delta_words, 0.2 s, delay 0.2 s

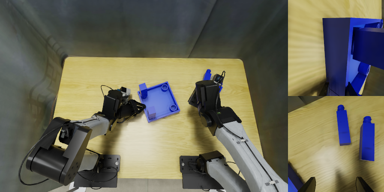R 250 668 239, 22 78 59, 90 7 -43, 56. L -9 759 210, 75 58 32, 55 -81 20, 23. Camera 781, 0 94 33, 100 0 0

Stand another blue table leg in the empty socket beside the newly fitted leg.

R right 23 down 29 near 9 tipaway 2 ccw 10 tipright 4 close 1 L left 5 down 11 near 5 tipnear 2 ccw 1 tipleft 2 close 2
